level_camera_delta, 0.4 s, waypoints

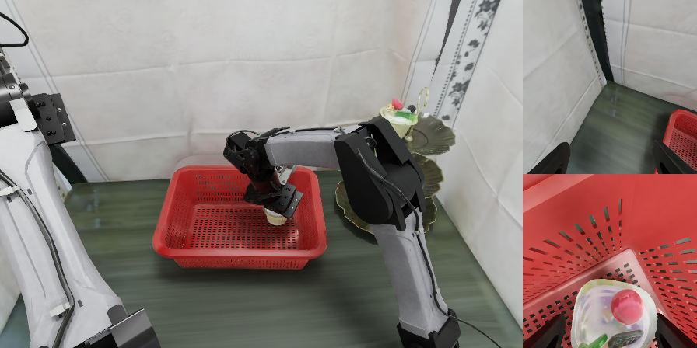R 38 625 608, 21 91 37, 87 0 -48, 81. L -351 291 443, -41 54 74, 87 0 48, 75. Camera 679, 0 65 76, 100 0 0

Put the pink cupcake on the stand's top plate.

R502509500500500500501 L500500500500500500501
